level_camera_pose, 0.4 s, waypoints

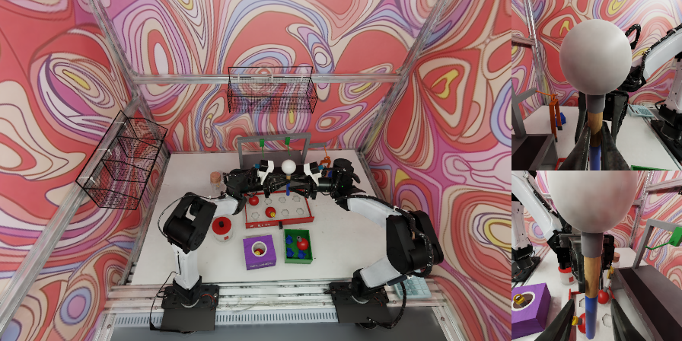R 135 648 475, -99 10 11, 11 -3 99, 39. L 112 621 475, 99 -16 5, 5 -1 -100, 13. Camera 891, 0 77 64, 100 1 0
R534662369401510511511497599039 L528655369599484505505499400013

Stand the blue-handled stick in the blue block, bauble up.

R531664369402511513513500599039 L528655369599484506505498400000
